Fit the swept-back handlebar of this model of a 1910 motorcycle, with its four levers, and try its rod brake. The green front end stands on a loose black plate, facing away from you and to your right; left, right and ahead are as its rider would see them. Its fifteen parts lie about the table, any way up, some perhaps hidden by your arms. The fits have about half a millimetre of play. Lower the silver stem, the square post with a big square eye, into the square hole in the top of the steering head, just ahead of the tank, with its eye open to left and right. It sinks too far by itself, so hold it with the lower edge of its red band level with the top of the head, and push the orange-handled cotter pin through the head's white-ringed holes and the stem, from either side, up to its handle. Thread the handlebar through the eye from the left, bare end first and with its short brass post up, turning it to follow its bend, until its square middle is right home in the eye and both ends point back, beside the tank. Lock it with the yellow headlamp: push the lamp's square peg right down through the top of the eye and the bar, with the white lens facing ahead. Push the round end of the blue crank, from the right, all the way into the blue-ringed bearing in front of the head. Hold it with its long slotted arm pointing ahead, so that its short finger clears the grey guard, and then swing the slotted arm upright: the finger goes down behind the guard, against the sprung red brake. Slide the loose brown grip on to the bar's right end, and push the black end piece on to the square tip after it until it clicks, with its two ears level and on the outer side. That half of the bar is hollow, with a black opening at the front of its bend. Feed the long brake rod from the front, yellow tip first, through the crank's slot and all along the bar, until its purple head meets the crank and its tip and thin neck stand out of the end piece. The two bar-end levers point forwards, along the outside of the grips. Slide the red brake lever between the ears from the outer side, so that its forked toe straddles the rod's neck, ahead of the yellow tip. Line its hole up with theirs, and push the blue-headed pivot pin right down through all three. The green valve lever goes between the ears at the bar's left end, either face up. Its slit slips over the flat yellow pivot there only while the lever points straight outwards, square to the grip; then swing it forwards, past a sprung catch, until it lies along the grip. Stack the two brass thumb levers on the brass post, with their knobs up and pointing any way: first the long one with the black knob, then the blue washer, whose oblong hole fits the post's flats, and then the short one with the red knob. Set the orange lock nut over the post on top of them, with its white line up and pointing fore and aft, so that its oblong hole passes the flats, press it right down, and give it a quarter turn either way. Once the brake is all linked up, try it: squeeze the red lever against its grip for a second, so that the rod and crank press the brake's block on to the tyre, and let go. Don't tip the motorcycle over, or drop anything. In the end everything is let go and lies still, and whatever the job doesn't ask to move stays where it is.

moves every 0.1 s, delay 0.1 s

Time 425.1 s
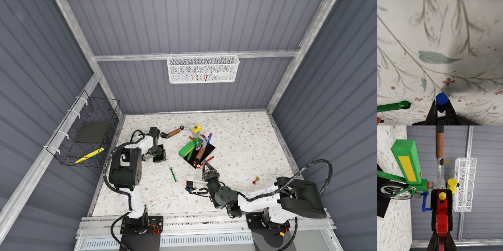C551 R515675334471495596498400494008 L461723364524597505488498599011

L498509500
L499508499
L499508499
L499506499
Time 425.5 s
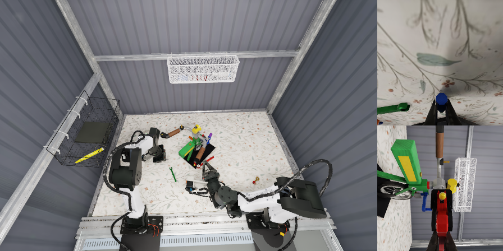C551 R515675334471495596498400494008 L461724364524597506488497599011

L499506499
L499506499
L499506499
L499506499
L499505499
L499505499
L499504499
L500502499
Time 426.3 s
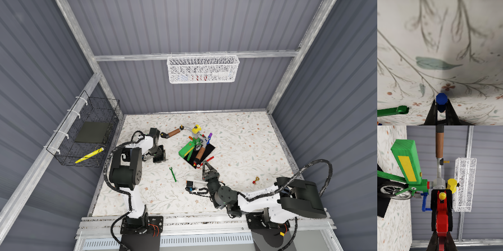C551 R515675334471495596498400494008 L461725364524597505488498599011

hold
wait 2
L500500500499500500520
L500500500499500500520
L500500500500500500516
